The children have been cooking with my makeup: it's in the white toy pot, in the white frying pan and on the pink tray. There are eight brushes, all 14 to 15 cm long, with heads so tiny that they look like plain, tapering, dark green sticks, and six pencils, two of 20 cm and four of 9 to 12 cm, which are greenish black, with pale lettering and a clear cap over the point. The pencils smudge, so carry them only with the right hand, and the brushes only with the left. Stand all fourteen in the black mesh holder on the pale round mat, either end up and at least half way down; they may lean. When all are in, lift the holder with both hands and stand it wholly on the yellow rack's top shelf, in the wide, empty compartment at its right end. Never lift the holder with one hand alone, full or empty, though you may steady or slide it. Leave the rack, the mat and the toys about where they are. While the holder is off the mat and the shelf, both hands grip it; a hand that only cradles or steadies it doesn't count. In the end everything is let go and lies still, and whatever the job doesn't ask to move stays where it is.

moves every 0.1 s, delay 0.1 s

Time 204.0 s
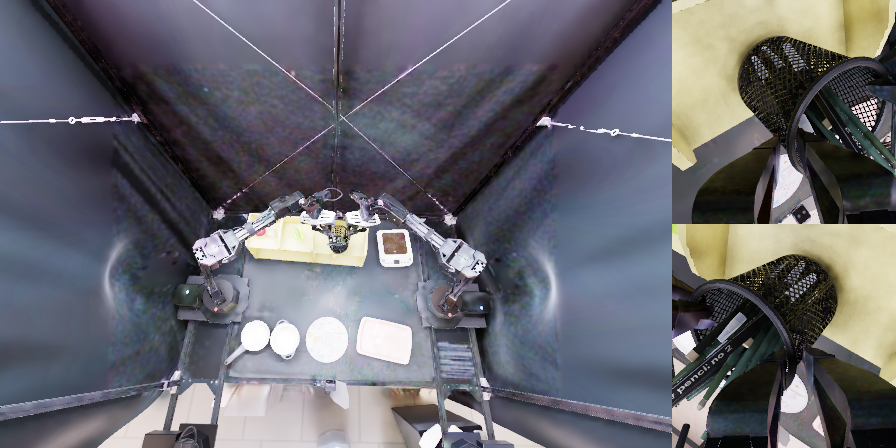C564 R520747356455588487585547523008 L503747355545588484584452474009

R500498518 L501496522501497497492
R499496513 L500493517501497497492
R498496510 L500494513502498497492
R498498507 L500495511502498497492
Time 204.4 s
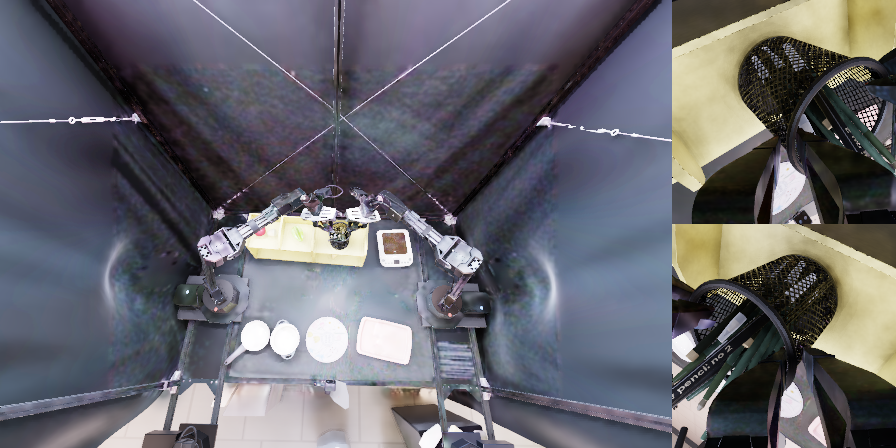C564 R521749360455588486585547523007 L503750359546588484584452474009

R498500507 L500497511502497497492
R498499505 L499497509501498497492
R498501503 L499498508501498498492
R498501503 L499499506501498498492
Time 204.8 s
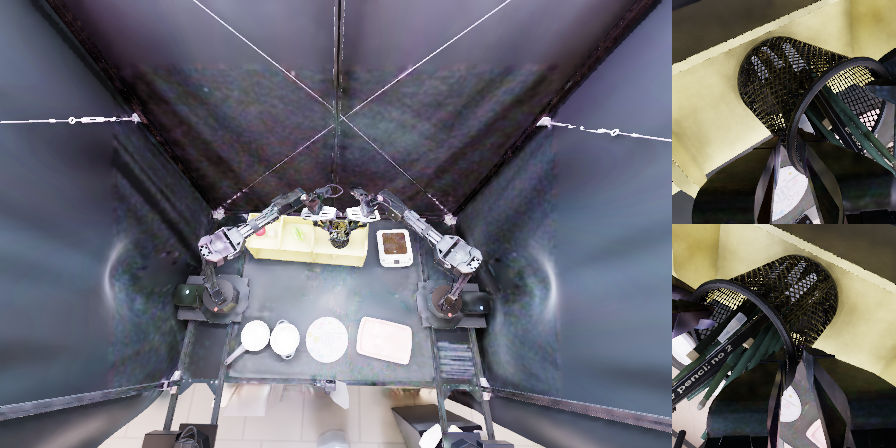C564 R521751361454588487585547524007 L503751360546588485583452473009

R498501502 L499498506501497498492
R498500502 L499498505501498498492
R498500502 L499498505501498498492
R498500502 L499498505
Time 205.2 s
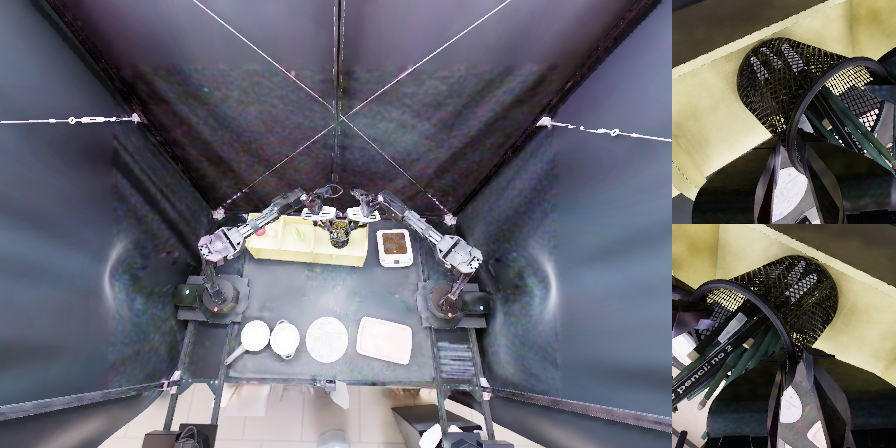C564 R521751362454588487585548523007 L503751360547587485583451474009

R498500502 L498498505
R498500502 L499498505
R498500502 L499497505
R498500502 L499497505
R498500502 L499497505
R498500502 L499497505
R498500502500501501517 L499498505501498499515
R498500502500501501517 L499498505501498498515
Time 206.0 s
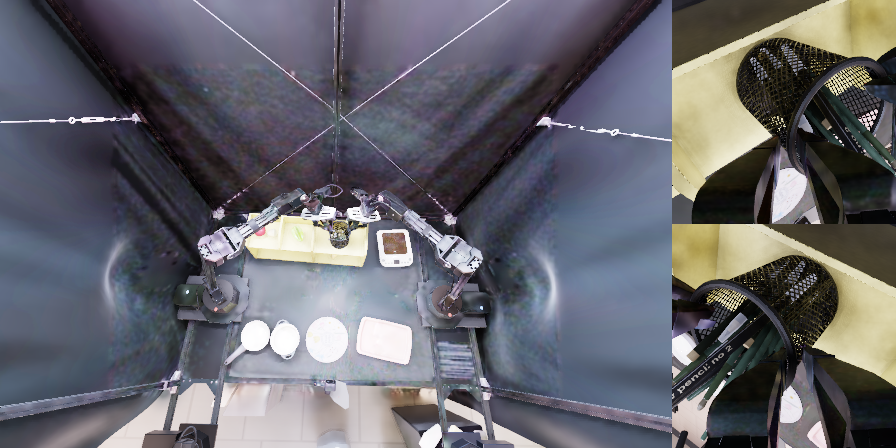C564 R521751362454588487584548523010 L504751361547587485583451474011

R498499501499501501512 L498497504501498499512
R498498501 L499496500
R499498501 L500495498
R500498502 L500495498
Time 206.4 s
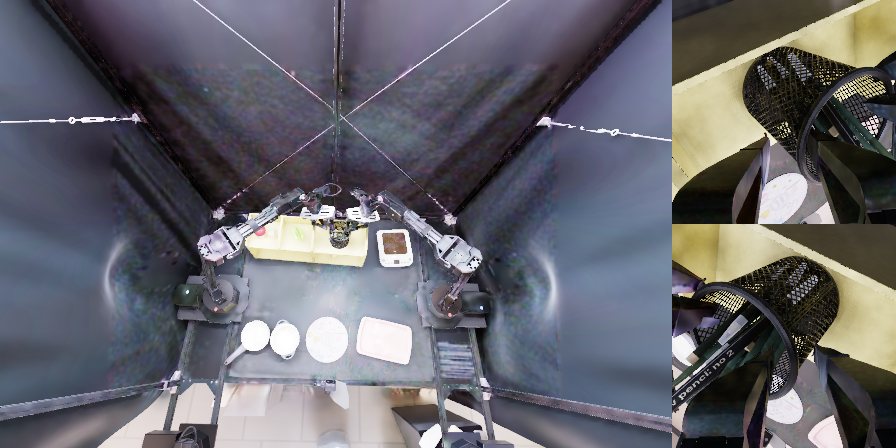C564 R520752362453587487584549523023 L503752362547587487583451475023

R500495501 L500492498
R501492502 L500490498
R503486502 L499485499
R504480503 L498478501
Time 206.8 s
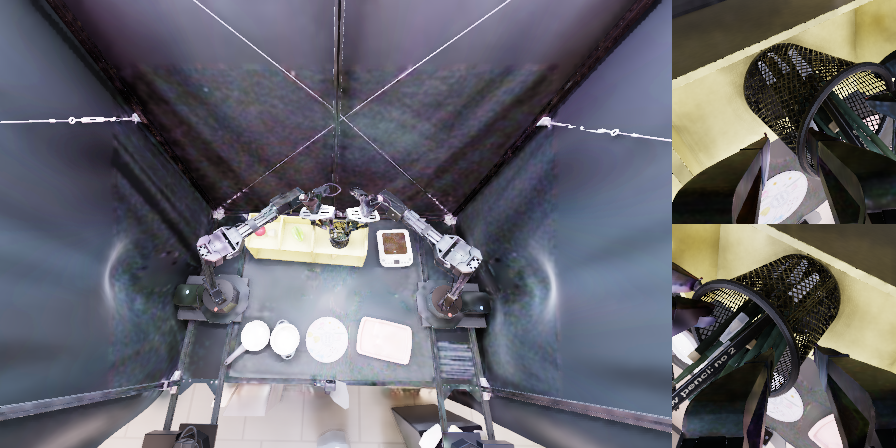C564 R521751361453587486584549523023 L502751362547587486584451475023

R508475504 L495473502
R511473505 L492472503
R522469506 L483470504
R529465505 L475468505
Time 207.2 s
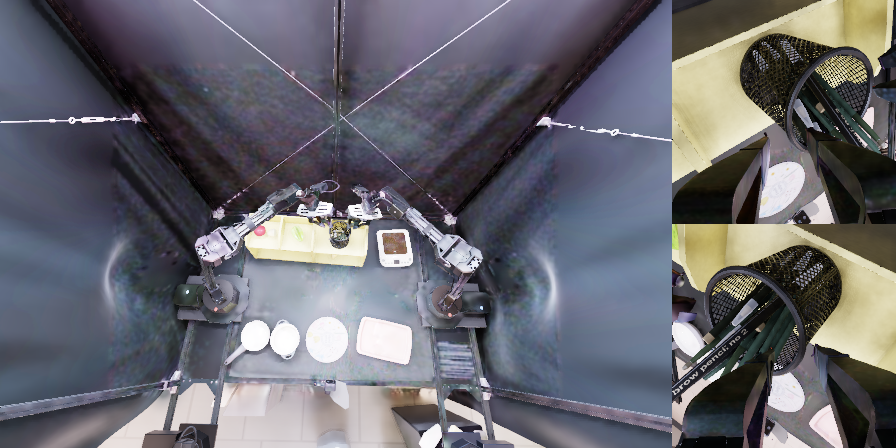C564 R523745361454587485584548523023 L500744362547587486584451475023

R535464505 L469466505
R537464504 L467467505
R530470503 L474473503
R522477503 L482481501
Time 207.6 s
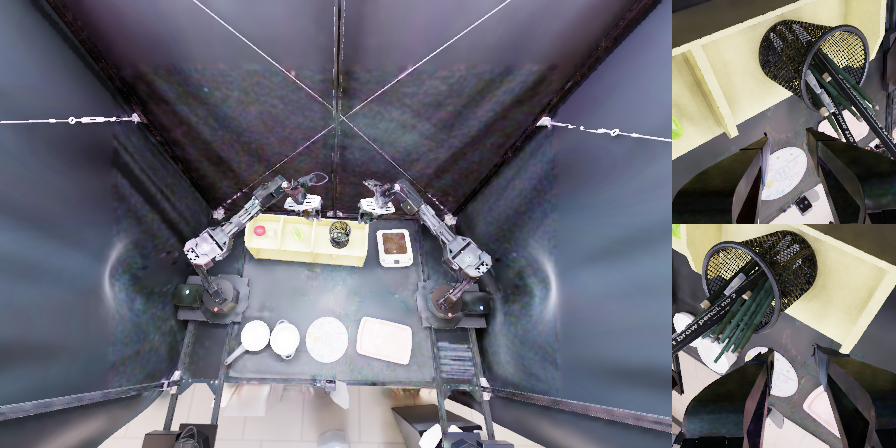C564 R535734363454587485585549522023 L487733363547587487584451476023

R512486502 L492490500
R506491501 L498495500
R503493501 L501497500
R502493501 L502498500
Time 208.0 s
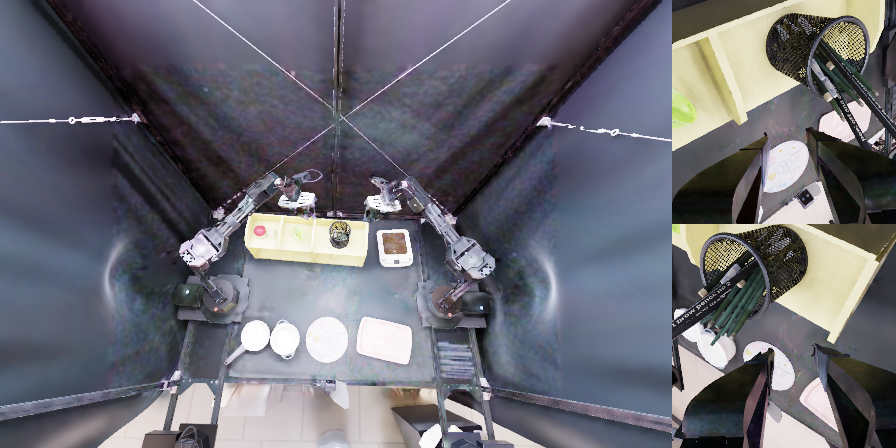C564 R537732363454587485585549522023 L485731363547587487584451476023

R502494501 L502498500
R502495502 L501498501
R501498501 L501498500
L501498501
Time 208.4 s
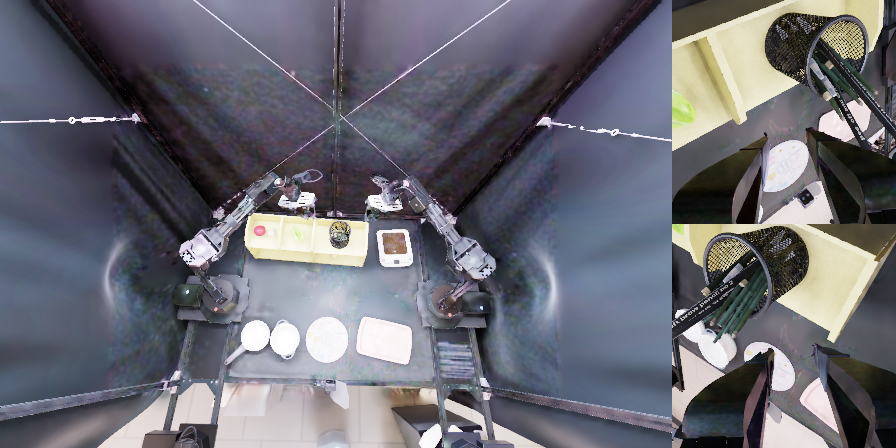C564 R538731363453587486584549522023 L485731363547587487584451475023

hold
hold
hold
hold
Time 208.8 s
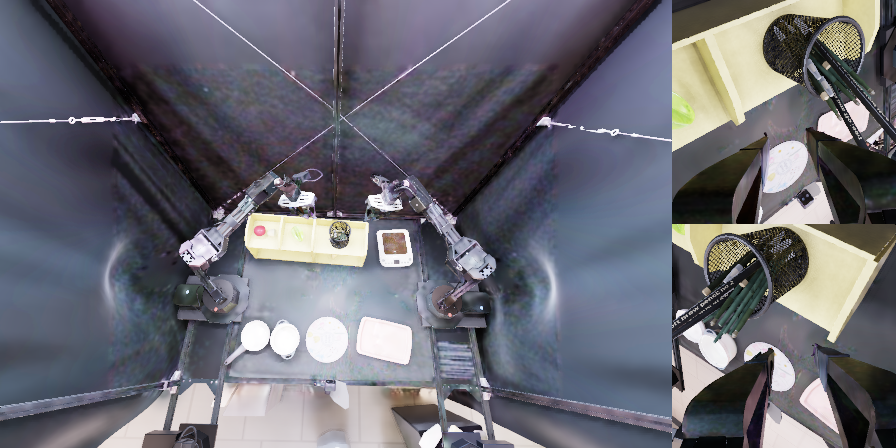C564 R538731363453587486584549522023 L485730363548587487583450475023

hold
hold
hold
hold
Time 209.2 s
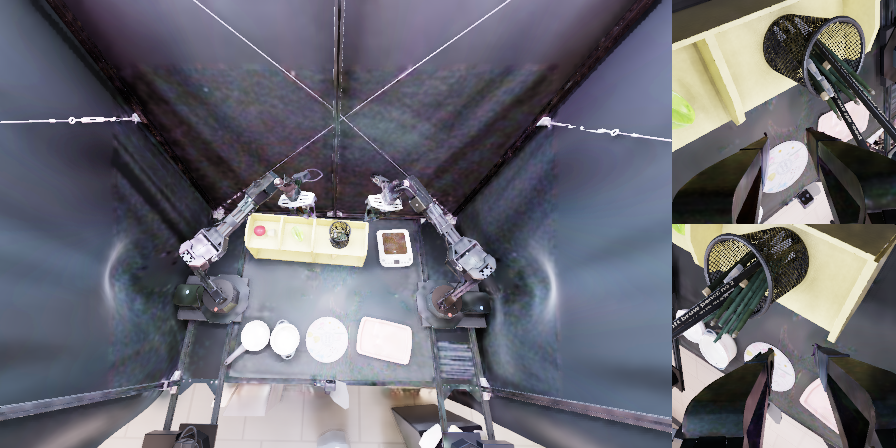C564 R538731363453587486584549522023 L485730363548587487583450475023

hold
hold
hold
hold
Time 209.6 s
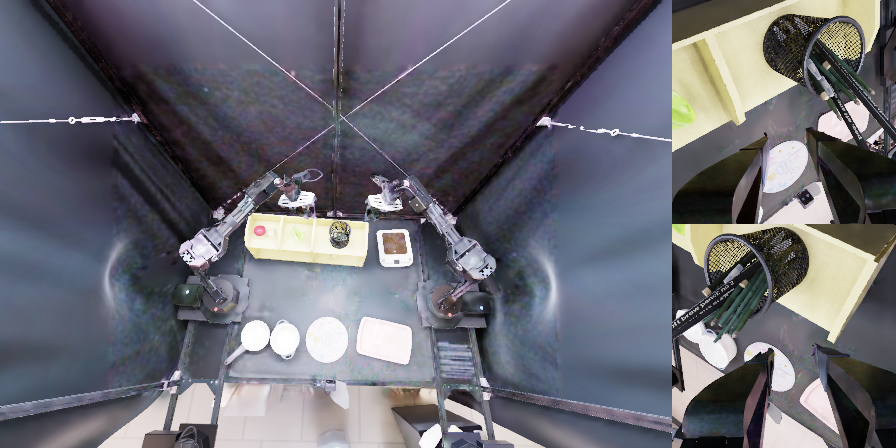C564 R538731363453587486584549522023 L485730363548587487583450475023

hold
hold
hold
hold
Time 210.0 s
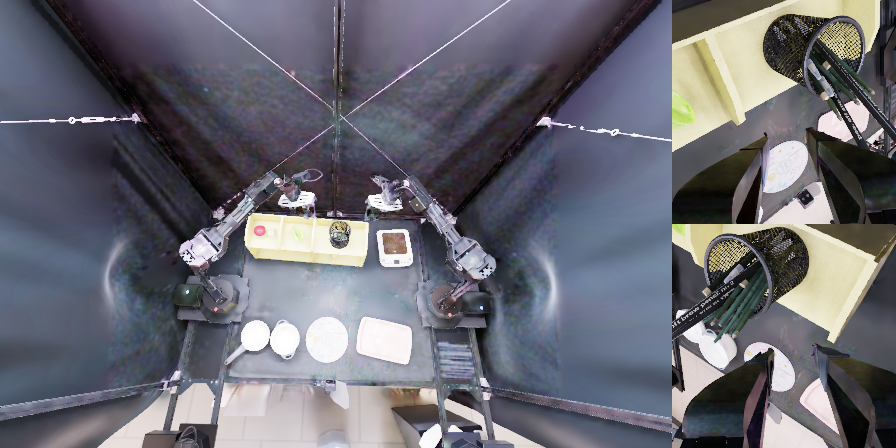C564 R538731363453587486584549522023 L485730363548587487583450475023

done
